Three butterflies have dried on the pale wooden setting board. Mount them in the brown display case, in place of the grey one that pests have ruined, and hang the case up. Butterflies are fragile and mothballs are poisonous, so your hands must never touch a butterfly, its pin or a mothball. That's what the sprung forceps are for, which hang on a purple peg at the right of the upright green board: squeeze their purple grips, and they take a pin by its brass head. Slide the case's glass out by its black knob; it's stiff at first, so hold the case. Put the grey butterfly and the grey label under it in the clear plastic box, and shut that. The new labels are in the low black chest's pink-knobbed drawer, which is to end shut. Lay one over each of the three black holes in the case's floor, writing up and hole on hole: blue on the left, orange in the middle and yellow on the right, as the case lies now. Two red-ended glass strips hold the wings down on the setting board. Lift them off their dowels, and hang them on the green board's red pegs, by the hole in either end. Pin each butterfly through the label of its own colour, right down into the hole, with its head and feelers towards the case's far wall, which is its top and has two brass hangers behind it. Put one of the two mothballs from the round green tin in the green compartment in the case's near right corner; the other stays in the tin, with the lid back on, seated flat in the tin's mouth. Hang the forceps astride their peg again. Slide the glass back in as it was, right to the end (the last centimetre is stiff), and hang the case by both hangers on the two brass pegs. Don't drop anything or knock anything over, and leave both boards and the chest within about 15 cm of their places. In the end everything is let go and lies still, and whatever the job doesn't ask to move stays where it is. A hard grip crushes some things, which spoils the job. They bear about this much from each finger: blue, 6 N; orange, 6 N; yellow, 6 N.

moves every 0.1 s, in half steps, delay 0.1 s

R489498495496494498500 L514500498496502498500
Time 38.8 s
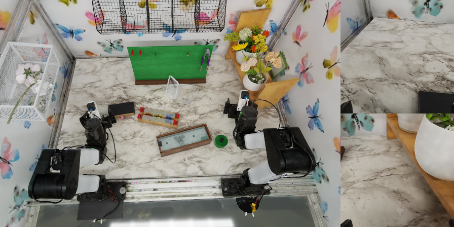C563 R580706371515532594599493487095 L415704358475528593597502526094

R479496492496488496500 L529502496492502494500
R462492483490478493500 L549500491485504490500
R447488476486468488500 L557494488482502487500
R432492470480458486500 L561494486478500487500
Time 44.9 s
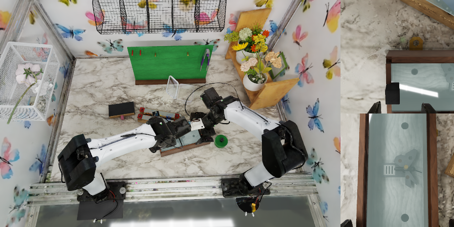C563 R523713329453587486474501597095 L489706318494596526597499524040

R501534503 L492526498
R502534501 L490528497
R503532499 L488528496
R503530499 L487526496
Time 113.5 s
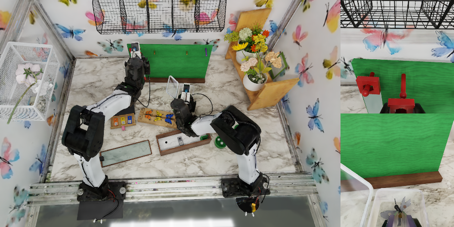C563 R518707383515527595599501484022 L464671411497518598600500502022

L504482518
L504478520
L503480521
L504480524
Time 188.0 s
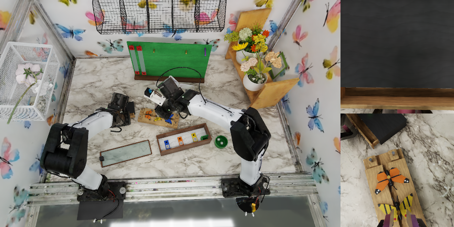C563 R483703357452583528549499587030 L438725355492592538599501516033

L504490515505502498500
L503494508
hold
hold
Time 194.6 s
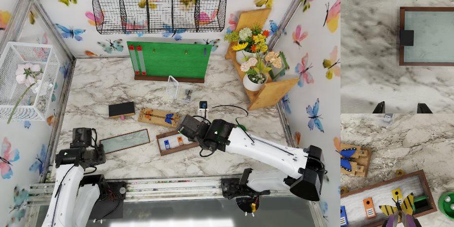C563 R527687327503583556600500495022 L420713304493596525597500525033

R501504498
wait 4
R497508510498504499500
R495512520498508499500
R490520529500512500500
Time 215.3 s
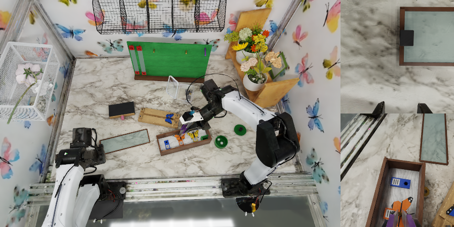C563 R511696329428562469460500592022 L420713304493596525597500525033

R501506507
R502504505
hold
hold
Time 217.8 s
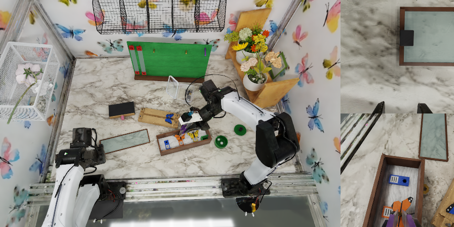C563 R511698329429564470461500592022 L420713304493596525597500525033

R500496500
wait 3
R500502500
R500504500
R500506500
R500510500
R500512500
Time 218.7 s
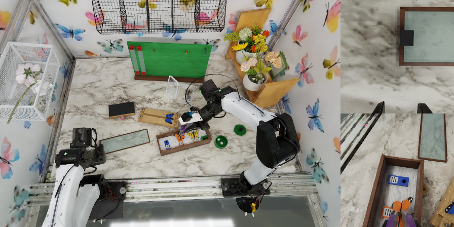C563 R511698329429564470461499592022 L420713304493596525597500525033

R500512500
R499512502
R499514502
R499512502
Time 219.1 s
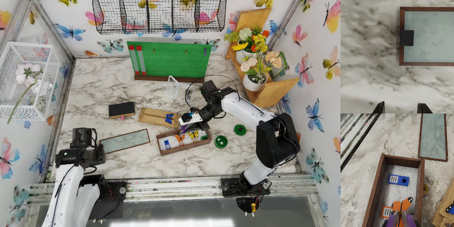C563 R511698329429564471461499592022 L420713304493596525597500525033

R500512500
R500510500
R500510500
R500508500
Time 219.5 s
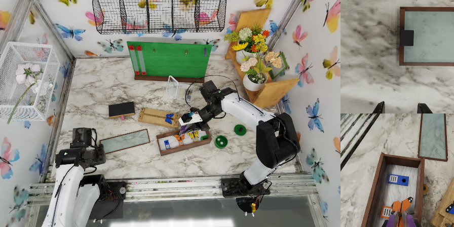C563 R511699329429564471461498592022 L420713304493596525597500525033

R500508500
R500508500
R500508500
R500506500
R500506500
R500506500
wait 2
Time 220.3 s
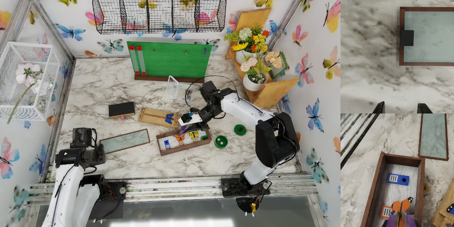C563 R511700329429564470461499592022 L420713304493596525597500525033

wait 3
R502504501
R501510503
R503512504
R503516504
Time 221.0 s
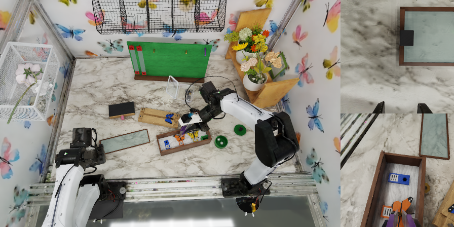C563 R511701329429564470461500592022 L420713304493596525597500525033

R503516504
R503512504
R501508503
hold
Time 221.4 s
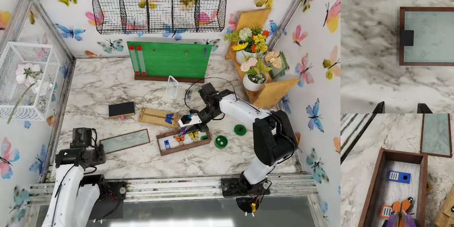C563 R511703329430564470460500592022 L420713304493596525597500525033

hold
hold
hold
R502500501500500500514
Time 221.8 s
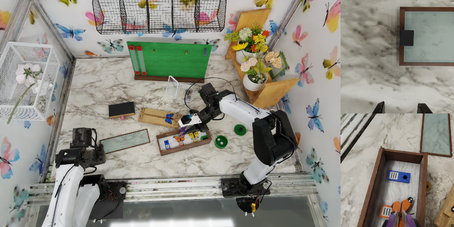C563 R511703329430564470460500592022 L420713304493596525597500525033

R502500501500500500507
R503488499
R503474499498500499495
R503456499
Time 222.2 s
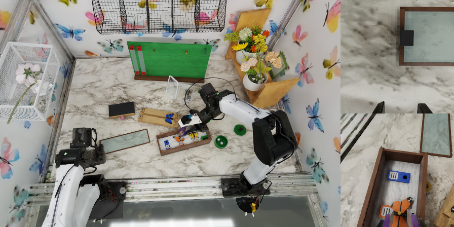C563 R511703329430564469460500592031 L420713304493596525597500525033

R502438501
R499416502
R500400496
R496396500501512498500
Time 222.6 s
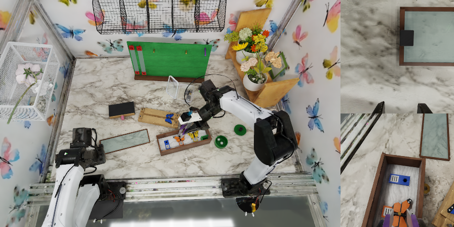C563 R511696330430564469460501592031 L420713304493596525597500525033

R494398504501522494500
R493422510496536487500
R487444516493544479500
R484462523490548475500
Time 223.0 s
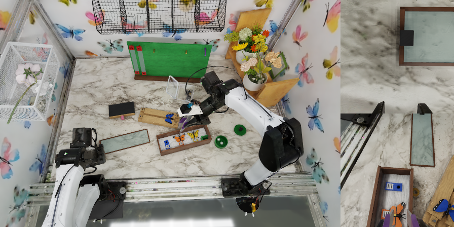C563 R510685331429566476471504596031 L420713304493596525597500525033

R483470534493552474500
R484470541496556476500
R483470543500558478500
R482468545505560480500
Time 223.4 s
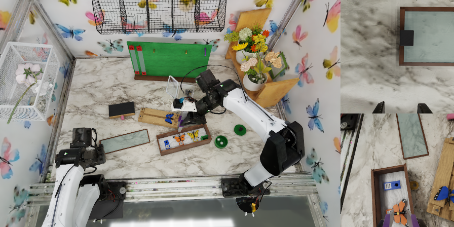C563 R507685333435575485495516599031 L420713304493596525597500525033

R480464548509560482500
R483464552510562485500
R483462556513564487500
R483464556514566489500
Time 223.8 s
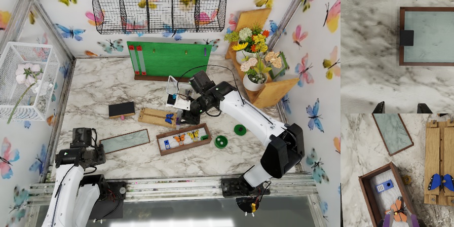C563 R505686336443582498521517596031 L420713304493596525597500525033

R483462556516566490500
R482460558519566494500
R481458560520566496500
R480460562521566499500
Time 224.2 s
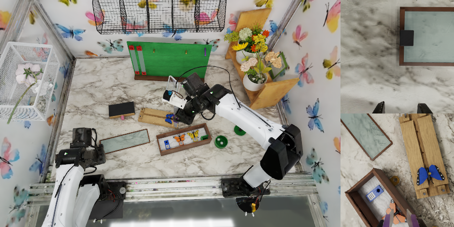C563 R503687340453587512547513587031 L420713304493596525597500525033

R480464562521566499500
R478468561522568500500
R478474561522568500500
R481476560523568503500
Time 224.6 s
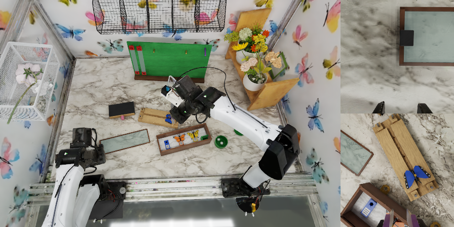C563 R501688343464589528572507570031 L420713304493596525597500525033

R480474562524568505500
R482474563528568507500
R481474560529568510500
R482480558529568510500
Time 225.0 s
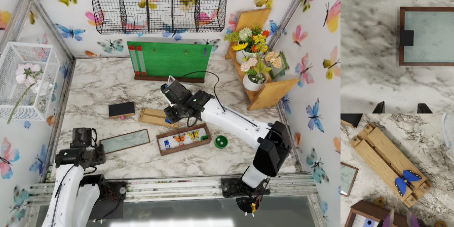C563 R499690347475589539586502551031 L420713304493596525597500525033

R482484558530568511500
R485490553529556510500
R488490546527542509500
R491488540524532510500
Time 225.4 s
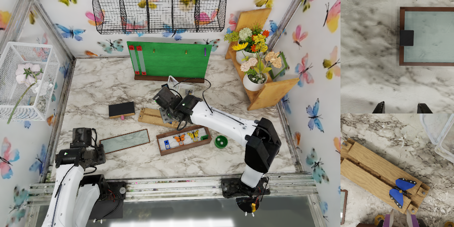C563 R497695350486587548596500528031 L420713304493596525597500525033

R491488536522524509500
R492492530520520505500
R495492524516516504500
R494492521517512502500
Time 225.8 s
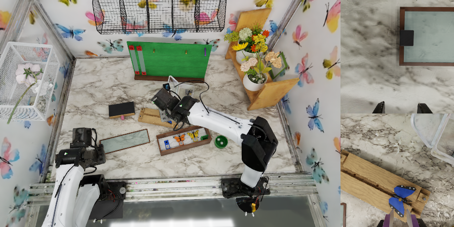C563 R497697352488586550597500523031 L420713304493596525597500525033

R496492522517510502500
R496496522517508502500
R496498521516508504500
R495494520516508504500
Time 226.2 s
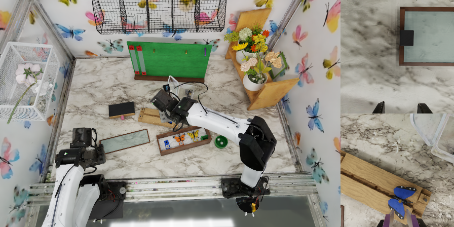C563 R497699352488586550598500522031 L420713304493596525597500525033

R494486521516508504500
R493478523516508504500
R494478521516508504500
R494478521516508504500
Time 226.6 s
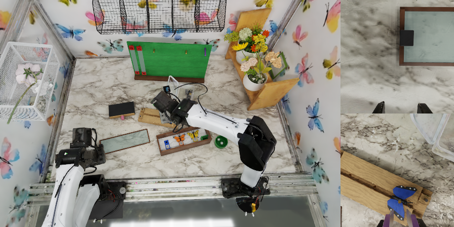C563 R497700352488586550598500522031 L420713304493596525597500525033

R494478521516508504500
R495480520514508503500
R497484514511506501500
R497488510506504501500
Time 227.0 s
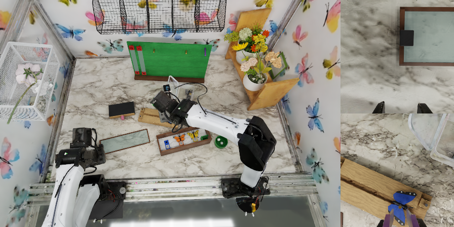C563 R497699353489583555598500519031 L420713304493596525597500525033

R499490506
R496492503
R496492503
R496494500
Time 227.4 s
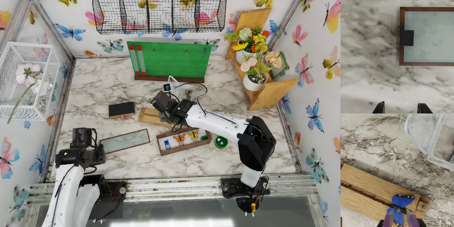C563 R497698354490582557598500518031 L420713304493596525597500525033

hold
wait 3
R502512501
R504520502496500498500
R504522502494500499500
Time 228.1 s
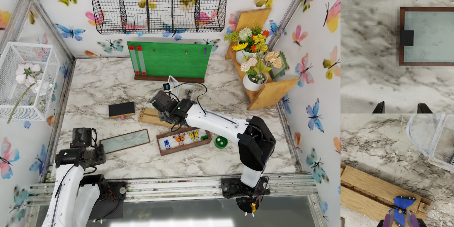C563 R496698355490582557598500518031 L420713304493596525597500525033

R504526502
R504524502
R502520501
R503524499
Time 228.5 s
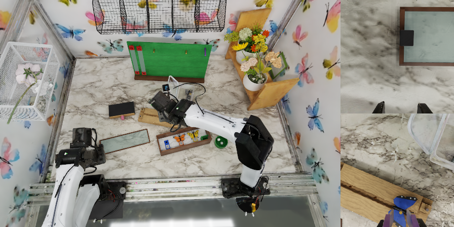C563 R496699355490582556598500518030 L420713304493596525597500525033

R505530498
R506532496
R509528496
R506522496
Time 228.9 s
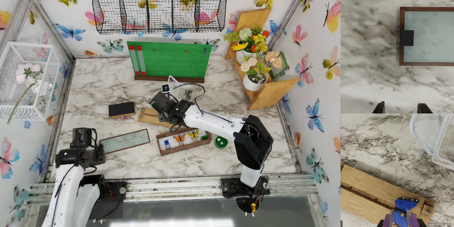C563 R495701355489582556598500518030 L420713304493596525597500525033

R508520497
R508518497
R509518496
R509516496
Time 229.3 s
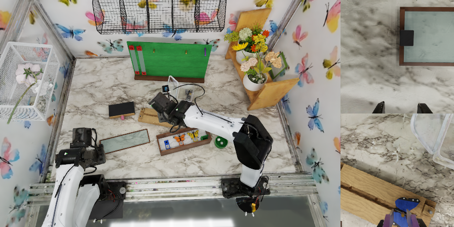C563 R496702354489582556598500519030 L420713304493596525597500525033

R505508498
hold
hold
hold
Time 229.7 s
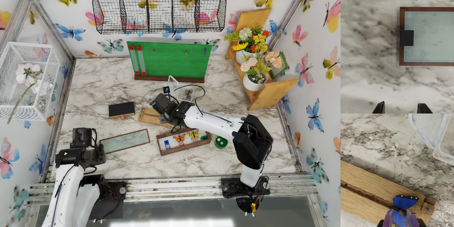C563 R496704354489583554598501519030 L420713304493596525597500525033

hold
R502500501501500498488
R502500501501500498488
R502490501500500500492
R500480500
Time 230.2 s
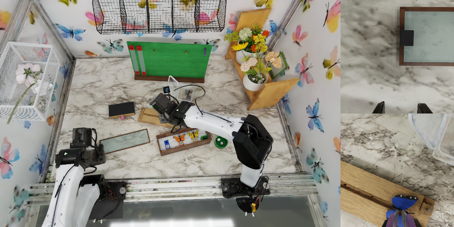C563 R496704354489583555598500518022 L420713304493596525597500525033

R500472500
R500462500
R497452501502500501506
R499448502
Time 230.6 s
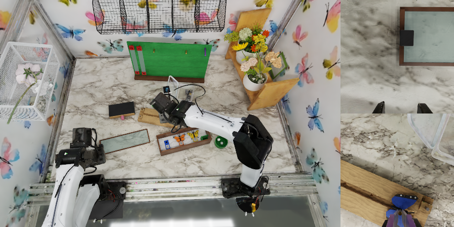C563 R496702354490584554598500519022 L420713304493596525597500525033

R500436500
R503426499
R503410499504498502500
R502402496
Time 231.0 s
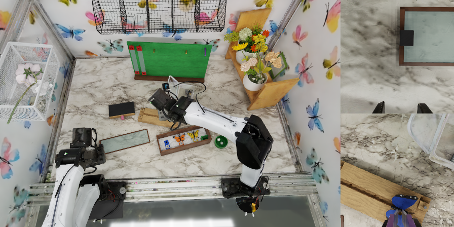C563 R496696355490584554598500519022 L420713304493596525597500525033

R504406487502482501500
R504412478501470498500
R506428470498456495500
R502434470496450494500
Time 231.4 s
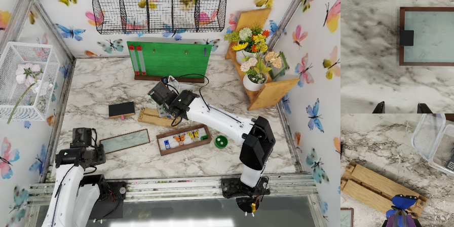C563 R496686353485585551595499531022 L420713304493596525597500525033

R497442470496444494500
R494450468496442494500
R493454465496440496500
R491454464497440496500
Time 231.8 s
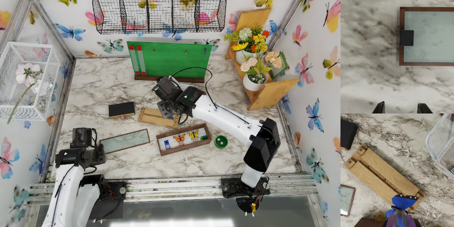C563 R495684350478588543586496551022 L420713304493596525597500525033

R491452464498440499500
R492452462497438501500
R491454460499438502500
R491454460498438504500
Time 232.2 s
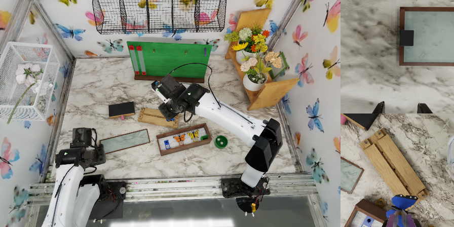C563 R494683346471590532569496572022 L420713304493596525597500525033

R492456458500438504500
R492456458499438506500
R493458456498436508500
R494458454500436509500
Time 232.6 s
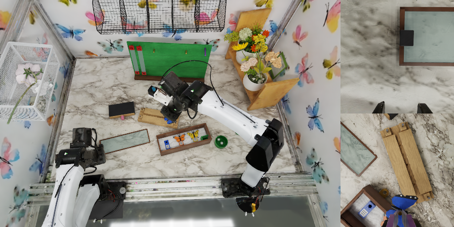C563 R494682342465591521547498588022 L420713304493596525597500525033

R494460454499436511500
R495462453499436511500
R495462453498436513500
R493466452498436513500
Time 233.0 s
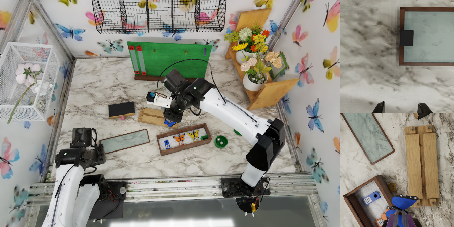C563 R494681338458591507518500598022 L420713304493596525597500525033

R494472450498436513500
R495478448498436513500
R496484449496436513500
R496488451496436513500
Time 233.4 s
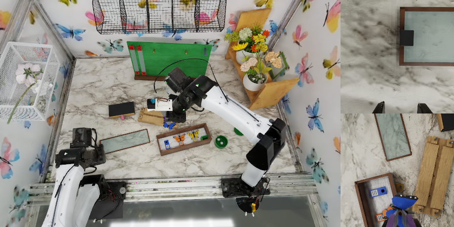C563 R494679333455589496490500599022 L420713304493596525597500525033

R496492451493438514500
R496496449493438514500
R499502448493438514500
R498502450492438516500
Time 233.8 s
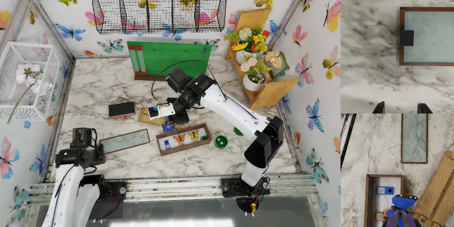C563 R493681329454587485466499594022 L420713304493596525597500525033

R497508456491446513500
R497512461489454513500
R499510466488464510500
R500506469489472508500
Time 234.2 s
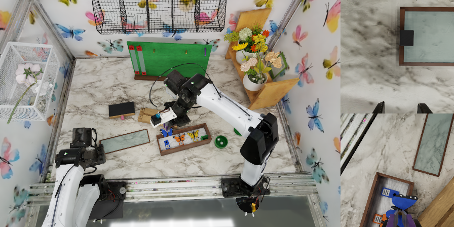C563 R493684326455586474446497584022 L420713304493596525597500525033

R501502471488480505500
R500502473488486505500
R501506476487490504500
R501512476487494503500
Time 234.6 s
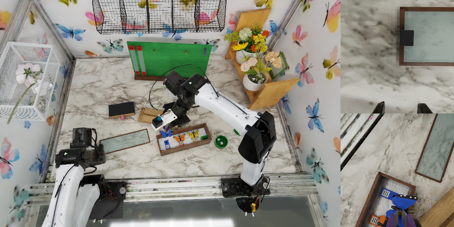C563 R493686326456585472441496580022 L420713304493596525597500525033

R500516478486494502500
R499510479487496503500
R498500481487496503500
R499498479487496503500
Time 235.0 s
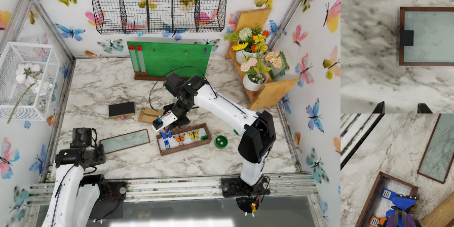C563 R493688325456585471440496580022 L420713304493596525597500525033

R499496479487496503500
R499496479487496503500
R499496479487498503500
R501498480487498503500
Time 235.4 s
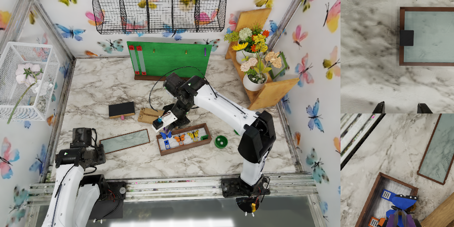C563 R492688325455584469439497579022 L420713304493596525597500525033

R502498483491498500500
R504500488494498499500
R504502493
hold
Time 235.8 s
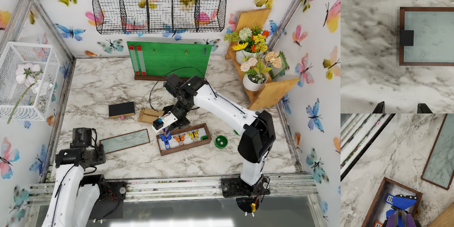C563 R493687323455583466439499579022 L420713304493596525597500525033

hold
hold
hold
R498512499
R497524496500502500500
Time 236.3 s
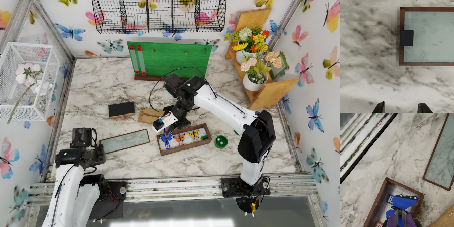C563 R493689322456583465439501579022 L420713304493596525597500525033

R496534498
R493530505
R490520511506502505500
R488512514508502506500
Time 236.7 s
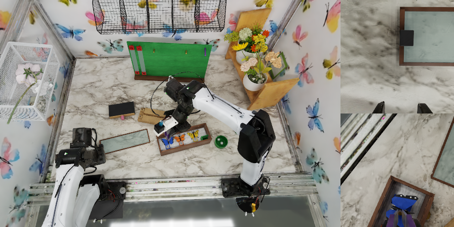C563 R494694321457583464439503579022 L420713304493596525597500525033

R491512513506504505500
R491510513506504505500
R494510513504502504500
R491506513504502504500
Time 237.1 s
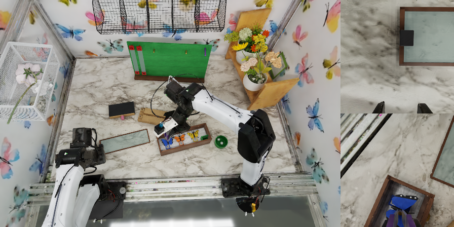C563 R494697322456583464439502579022 L420713304493596525597500525033

R491506518504502504500
R493506514
R494504513
R496502509
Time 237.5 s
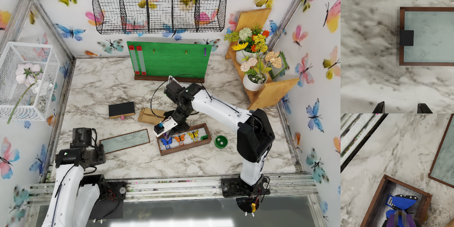C563 R493698323456583465439501579022 L420713304493596525597500525033

R496500509
R496500509
R496498509
R496500507
